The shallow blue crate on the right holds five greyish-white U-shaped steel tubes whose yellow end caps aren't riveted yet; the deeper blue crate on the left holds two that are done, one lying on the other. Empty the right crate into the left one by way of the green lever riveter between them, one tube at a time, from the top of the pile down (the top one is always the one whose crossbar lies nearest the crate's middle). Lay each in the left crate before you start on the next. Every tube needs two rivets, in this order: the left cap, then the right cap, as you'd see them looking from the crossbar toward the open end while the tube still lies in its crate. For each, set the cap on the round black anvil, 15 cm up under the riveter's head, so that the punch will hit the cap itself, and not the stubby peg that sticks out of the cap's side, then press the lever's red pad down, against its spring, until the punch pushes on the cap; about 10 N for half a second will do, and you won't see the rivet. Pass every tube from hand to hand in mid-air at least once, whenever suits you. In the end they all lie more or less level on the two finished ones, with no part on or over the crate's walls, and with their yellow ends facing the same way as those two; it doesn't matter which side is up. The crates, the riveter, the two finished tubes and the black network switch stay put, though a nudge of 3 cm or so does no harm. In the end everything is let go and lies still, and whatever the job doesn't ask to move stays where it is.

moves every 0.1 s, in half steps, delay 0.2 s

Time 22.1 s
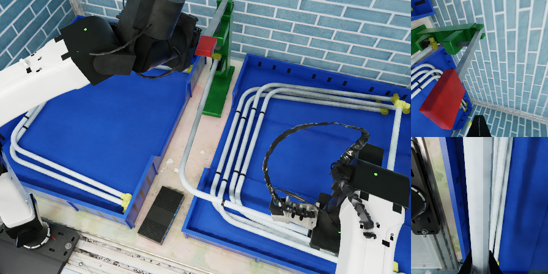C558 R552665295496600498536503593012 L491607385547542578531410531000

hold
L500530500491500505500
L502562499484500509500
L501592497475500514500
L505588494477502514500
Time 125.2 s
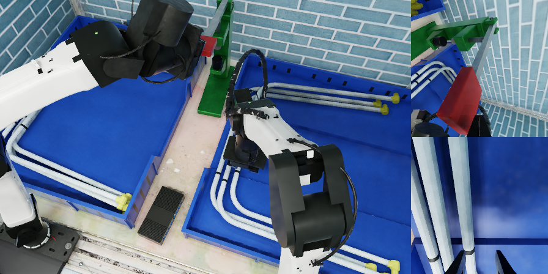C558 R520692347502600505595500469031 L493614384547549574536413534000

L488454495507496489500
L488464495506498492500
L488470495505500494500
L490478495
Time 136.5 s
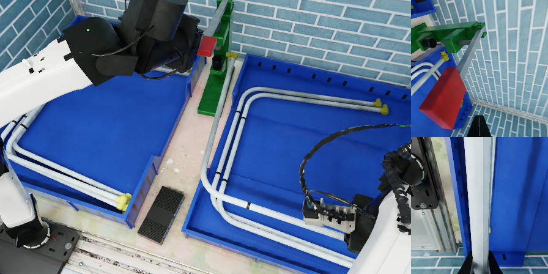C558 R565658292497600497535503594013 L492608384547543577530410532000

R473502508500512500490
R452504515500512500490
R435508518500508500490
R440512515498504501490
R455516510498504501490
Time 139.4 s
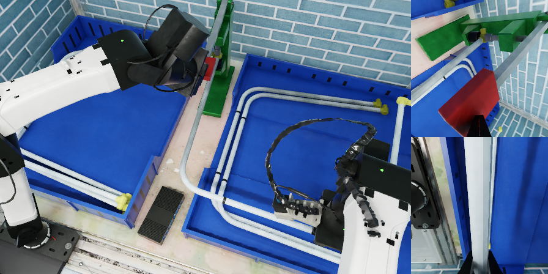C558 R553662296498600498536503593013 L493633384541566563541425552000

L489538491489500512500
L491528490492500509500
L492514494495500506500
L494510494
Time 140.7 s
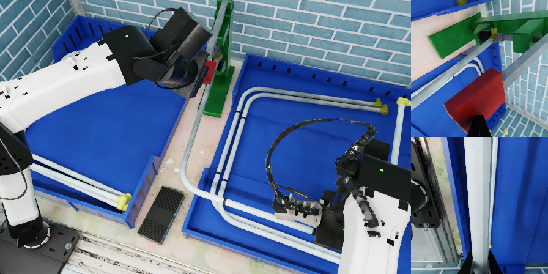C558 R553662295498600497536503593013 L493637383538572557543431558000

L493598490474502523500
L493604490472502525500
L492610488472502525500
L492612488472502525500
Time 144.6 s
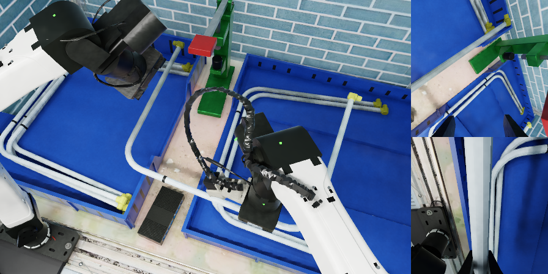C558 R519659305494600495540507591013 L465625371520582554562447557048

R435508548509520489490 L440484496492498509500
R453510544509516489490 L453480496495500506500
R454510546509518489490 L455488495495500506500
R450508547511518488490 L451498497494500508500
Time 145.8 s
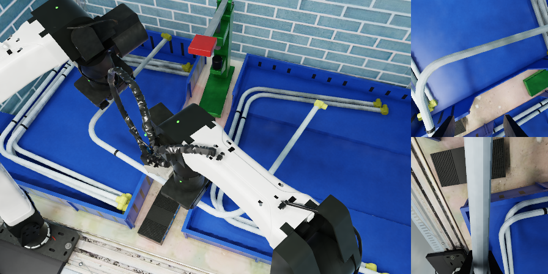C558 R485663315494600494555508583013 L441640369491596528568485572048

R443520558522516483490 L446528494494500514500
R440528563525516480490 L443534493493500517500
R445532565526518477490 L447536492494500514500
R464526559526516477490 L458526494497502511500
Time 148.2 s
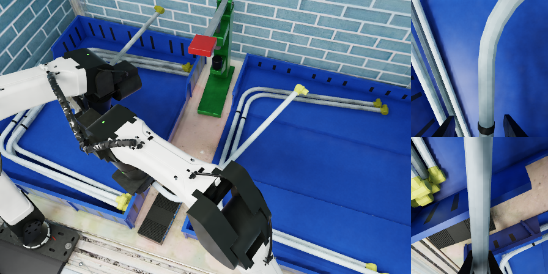C558 R463672330510599512566485574013 L421672362468595503565520573048

L498488513510502499500
L497488509508502500500
L496488508506502500500
L497492503
L499496503
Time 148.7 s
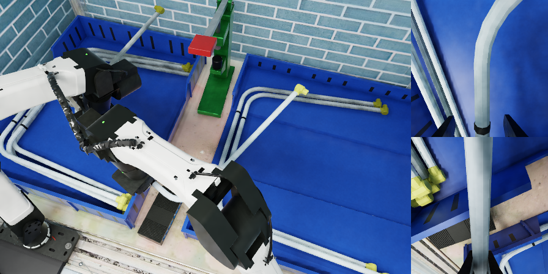C558 R463672330510599512566485574013 L421672363468595506566517573048

hold
hold
hold
L503502503500500500482
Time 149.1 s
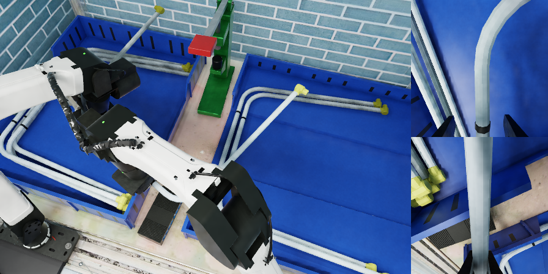C558 R463672330510599512566485574013 L421671364468594508566517573048

L504506505500500500482
L504506505500500500460
L504504505500500500469
L501504502498500501488
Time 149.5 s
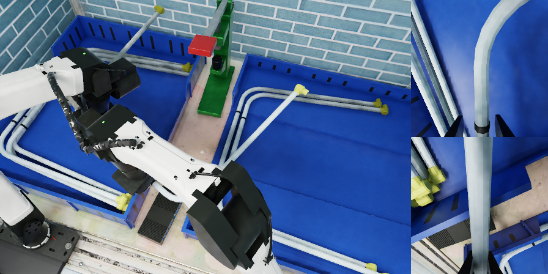C558 R463672330509599512566485574013 L421671364468595508567516573022

L501504502498500501488
L503504501498500501488
L503504501
L503504501
R500498500500500500534 L501504502
R502498499500500500534 L501504502
R507488496501502502525 L503504501
R513482489499504503500 L504500501
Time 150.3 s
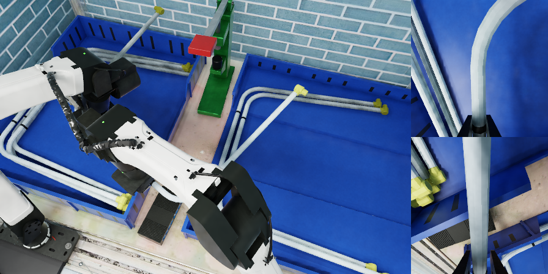C558 R462672330509599513566484574032 L421671364468594508567517573013

R520466483499512509500 L506496500
R525452480498518513500 L506496500
R531442473497526518500 L489490506499498503490
R533440471495530523500 L470482512497498509490
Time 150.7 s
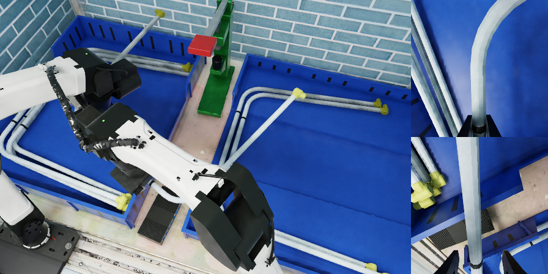C558 R462669330507599515568484571045 L421672364467594507567518572013

R537444472493536525500 L448472521492496515490
R536448474492538528500 L433466527489496518490
R531450480493540530500 L424464530486498517490
R529452485493540532500 L419464530486498517490
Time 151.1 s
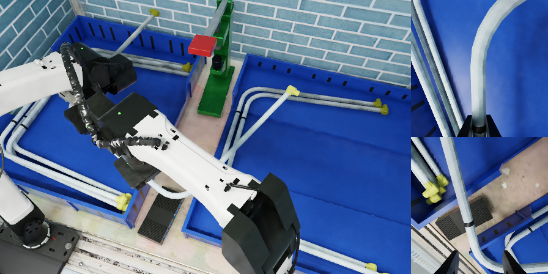C558 R466657329497598519579491560045 L416670366464593504564522574013

R517472486493530523500 L440472517489502512490
R515474493496530526460 L441474519490502509490
R515474500497532530460 L436472522490500507490
R511482501498526526477 L450476520492502507490
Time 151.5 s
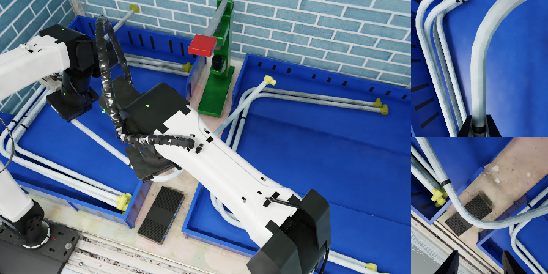C558 R472648328488597522590501544034 L405665371458591498559529575013

R512470513501528529500 L443476524494498506490
R510464518502530533500 L439478526494500506490
R512462526504534539500 L436476529493498504490
R517456533504538541500 L432476532497496503490
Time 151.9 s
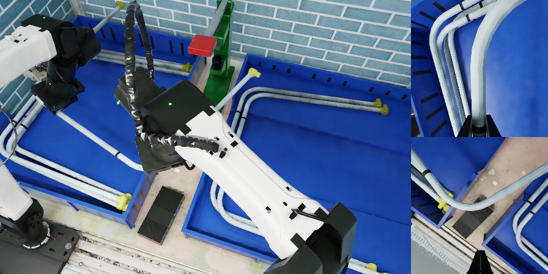C558 R475643329481595526595511531000 L396662375457590495557532576013

R514452538507538544500 L445480526
R509452543507538544500 L458484520496500501490
R509456549507538544500 L476490512
R508454552509538543500 L487494506
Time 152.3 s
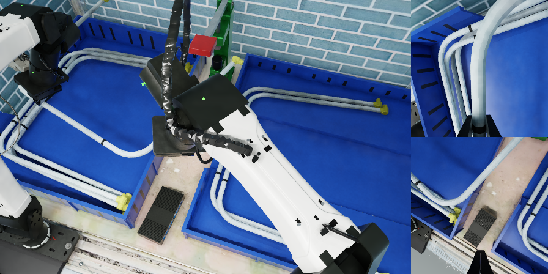C558 R480636335472589536596526511000 L386659380456590493553532578013

R507454556510536545500 L496496501
R508450558512536544500
R507448563512536546500
R506446565514536546500
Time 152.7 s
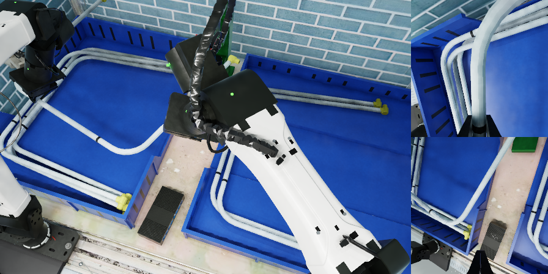C558 R484629342466582547591542492000 L384658381456590492554533578013

R505444570514536546500
R506440572516538545500
R506438573516538545500
R506434578518538545500
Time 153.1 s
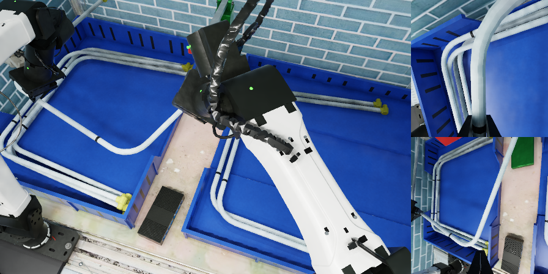C558 R488623351464573558578557476000 L384658381456589492554534577013

R507432582520540544500
R506436586522540543500
R507444590521542541500
R510450591519544540500
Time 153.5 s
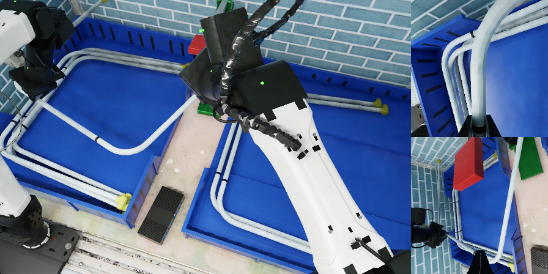C558 R490616359464563569560572465000 L384658381456589492554534577013

R506456573518532530500
R506458567517530528500
R507460563518530524500
R507462561517528522500
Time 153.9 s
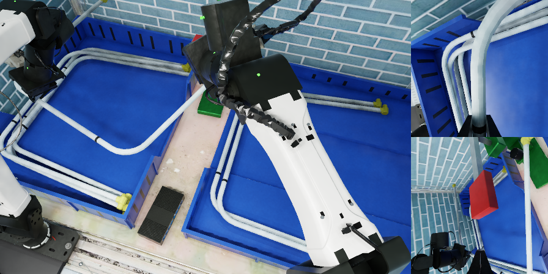C558 R492611368470555578541581458000 L384658381456589491554534577013

R504470560517526520500
R502476554516522518500
R500476548516518516500
R499476544515516514500
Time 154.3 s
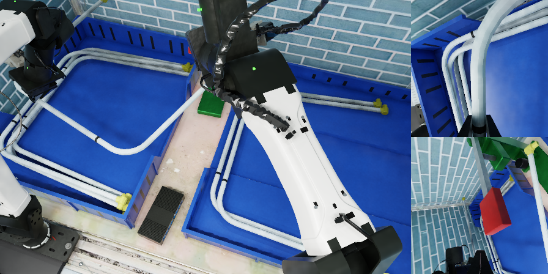C558 R493609374477550583528586456000 L384658381456589491554534577013

R499476538514510510500
R494478535513508508500
R488482535513508508500
R486486536511508509500
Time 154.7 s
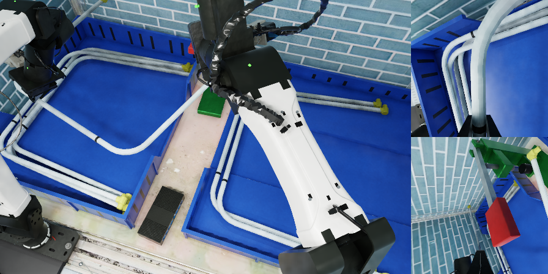C558 R494608378481548586520587456000 L384658381456589491554534577013

R485488532511504507500
R485486526510502505500
R488484521512500505500
R489484518512498505500
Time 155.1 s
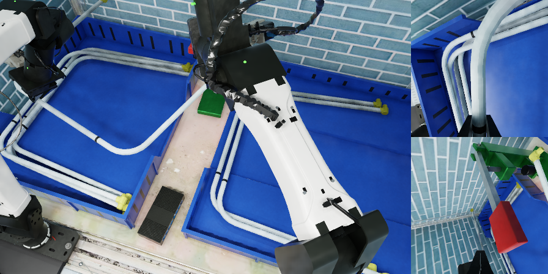C558 R494608380484547587516588456000 L384658381456589491554534577013

R488486516511498503500
R488488516509498503500
R490492514507498502500
R491498511
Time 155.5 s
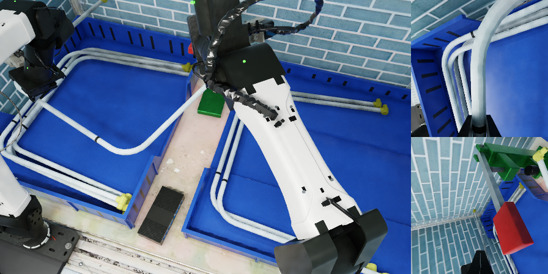C558 R494606381484544588515589458000 L384658381456589491554534577013

R494502508
R495502504
hold
hold
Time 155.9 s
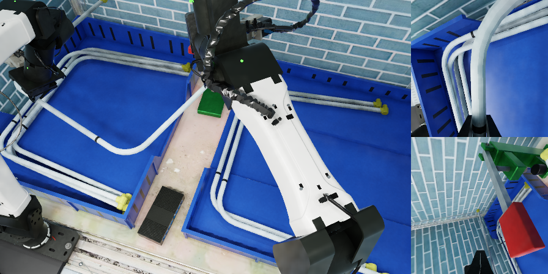C558 R493605383483542589514591460000 L384658381456589491554534577013

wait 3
L490492503500504500490
L483482505498506501490
L461480515498506501490
L444482522500506500490
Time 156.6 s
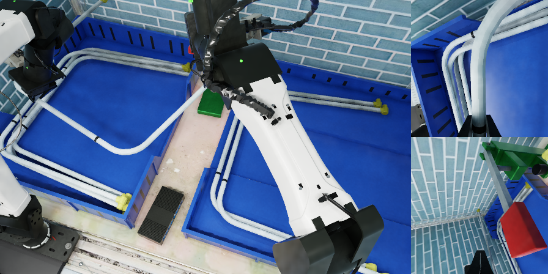C558 R492605383483542589514591461000 L383657381456589492554534577013

L443494520500504500490
L455502518500502500490
L478510517
L492516515
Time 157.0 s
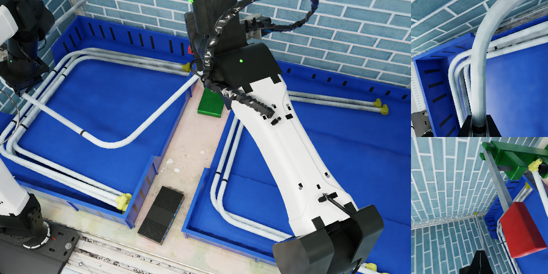C558 R492605383483542589514591461000 L375655383456589491553534578013

R499530498491498499500 L499516509
R499560498484498495500 L501518502500502500490
R499588498477498493500 L501516496
R502606499470498493500 L501512496
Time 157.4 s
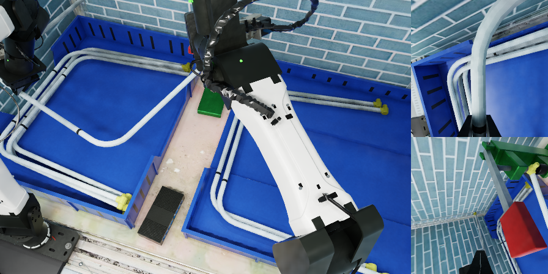C558 R492606383483542589515591460000 L373656385456590492554533577013

R502612499468500491500 L501510496
R505606496467500494500 L501510496
R506598494468502493500 L501510496
R510586491471502494500 L501510496
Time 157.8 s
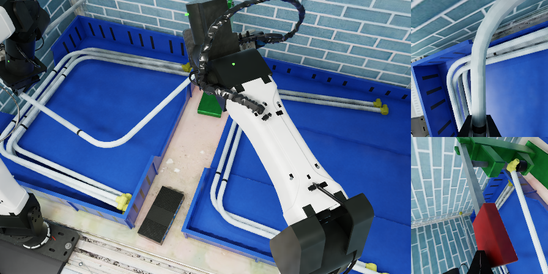C558 R491618383483552584519585451000 L373657385456590492554533577013

R509588489471502494500 L501508497
R511586488471502494500
R511584488471504494500
R512582490472504496500
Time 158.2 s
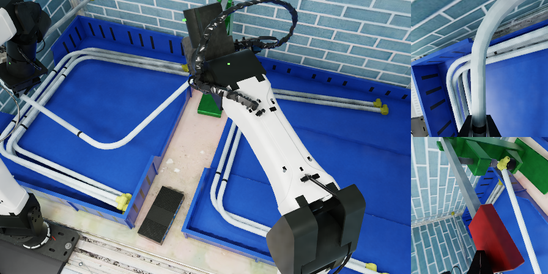C558 R490625383483558580521581446000 L373658385456589491554534577013

R513576489474504496500
R513568489476504497500 L499498498
R515564487476504497500 L499498496
R515564487476504497500 L501496496
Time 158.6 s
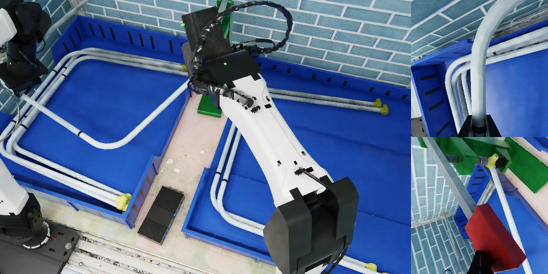C558 R490630383484563576522578441000 L373658385456590492554534577013

R515566487475504495500 L499496496
R515562487478504496500 L499496496
R515554487480504496500 L499496496
R515546487482504497500 L499496496
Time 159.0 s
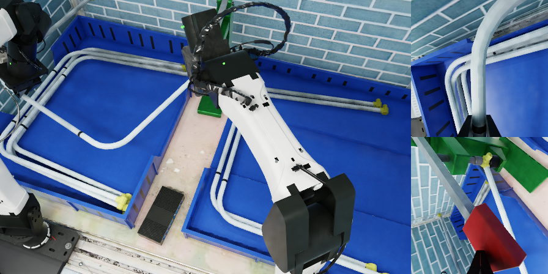C558 R490633383484565574523575438000 L373658385456590492554534577013

R515546487482504497500 L499496496
R515546487482504497500 L499496496
R515546487482504497500 L499496498
R515544487484504497500 L499496498
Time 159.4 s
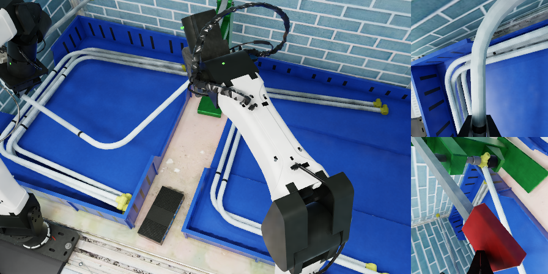C558 R490634383484566574523575438000 L373658385456590492554534577013

R513536488486504496500 L499496498
R510522491491504497500 L499496498
R508516493493502498500 L499496498
R508516493493502498500 L499496498
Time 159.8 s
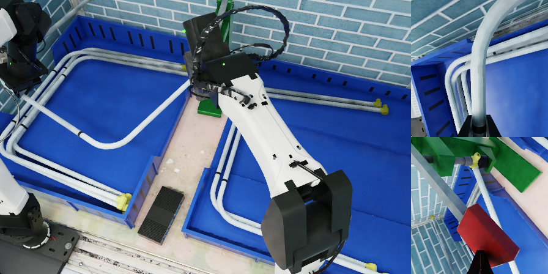C558 R491637383485569571522572434000 L373658385456590492554534577013

R508516493492502496500 L499496498
R508518493492502496500 L499496498
R508518493492502496500 L499496498
R508516493492502496500
R508518493492502496500
R508518493492502496500
R508516493492502496500
R508538498484502495500
R506556500475502493500
R505570503470502491500
R506570500472502492500
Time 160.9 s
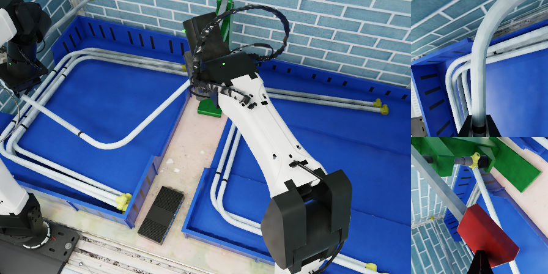C558 R491637383485570570522572434000 L373658385456590492554534577013

R507582496470502491500
R508590493467502489500
R506596494465502488500
R508604493463500489500
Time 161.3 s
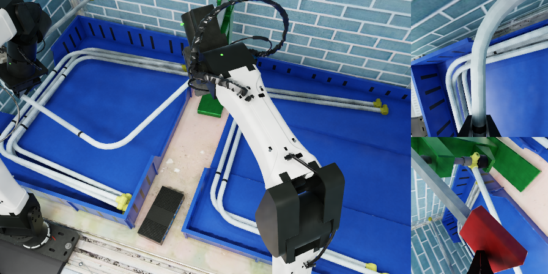C558 R490637384486572568522569431000 L373658385456590492554534577013

R509610489463500489500
R511614488460500487500
R510620486460500485500
R510622486460500485500
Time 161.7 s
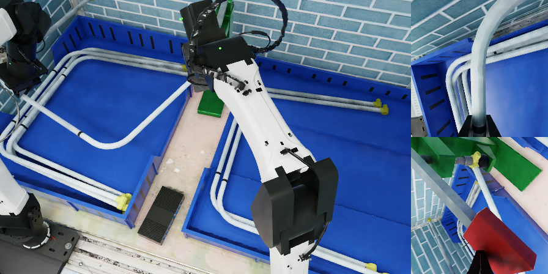C558 R490637386485573567522568430000 L373658385456590492554534577013

R512624484460502485500
R511624482460502485500
R511624482462500487500
R513624481462500487500
